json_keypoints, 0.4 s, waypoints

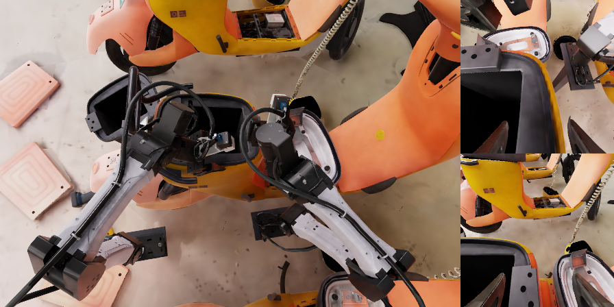R 298 -191 700, 87 -15 -48, -17 -99 0, 69. L 211 -47 656, -13 -76 -64, -99 8 10, 59. Camera 51 2 1321, 24 -11 -96, -15 -98 8
{"right": {"points": [194.3, -172.8, 756.8, 305.9, -146.9, 699.7, 290.7, -234.3, 699.4]}, "left": {"points": [226.6, 44.1, 733.1, 172.0, -43.6, 660.5, 250.3, -50.2, 652.4]}}

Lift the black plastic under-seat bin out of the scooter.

{"right": {"points": [193.2, -159.7, 724.4, 295.9, -121.3, 658.1, 290.4, -210.8, 658.4]}, "left": {"points": [226.5, 44.3, 733.3, 171.5, -43.4, 660.5, 250.6, -50.0, 652.5]}}
